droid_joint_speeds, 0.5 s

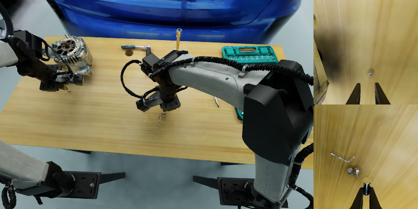R joints 44 125 96 -62 0 -65, 295 -26 35, -2 -2 -100, 94 33 -2, 11. L joints 16 109 74 -46 2 104, 369 408 53, 17 1 -99, -98 -4 -17, 21. Camera 57 -3 575, 41 3 -91, 4 -100 -2

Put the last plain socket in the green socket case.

[-0.28, -0.27, -0.25, -0.02, 0.00, 0.05, 0.92, -0.45, -0.13, -0.06, -0.15, -0.14, -1.00, 0.76]
